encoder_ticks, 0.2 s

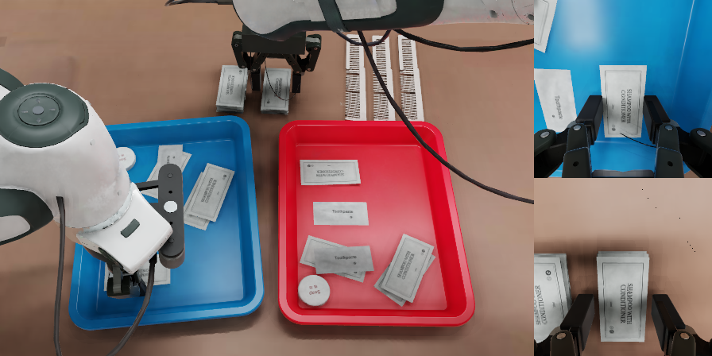R joints 38 61 5 -57 -6 117 48, 588 -17 27, 0 -1 -100, -8 -100 1, 55. L joints -4 16 -43 -150 31 159 8, 256 187 14, 0 0 -100, -99 -11 0, 45. Camera -3 -5 702, 51 1 -86, 0 -100 -1
2476,2741,2106,1397,1983,3384,2595,55,2002,2230,1561,345,2399,3854,2140,45

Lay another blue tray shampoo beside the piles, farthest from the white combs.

2476,2732,2107,1396,1985,3375,2600,56,2028,2207,1527,339,2359,3843,2170,37
